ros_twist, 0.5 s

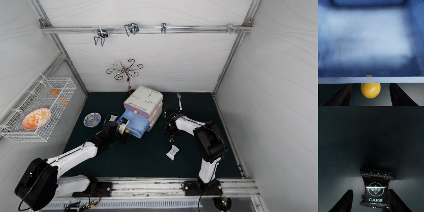R 322 -148 36, 19 6 -98, -22 -97 -10, 56. L 299 145 107, 62 -37 -69, -50 -86 1, 55. Camera -123 -55 892, 63 -1 -77, -1 -100 0

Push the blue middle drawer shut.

right_twist: {linear: {x: 0.011, y: 0.011, z: 0.144}, angular: {x: -0.01, y: -0.10, z: 0.13}}
right_gripper: {position: 0.056}
left_twist: {linear: {x: 0.077, y: -0.044, z: -0.006}, angular: {x: -0.07, y: -0.14, z: 0.00}}
left_gripper: {position: 0.056}
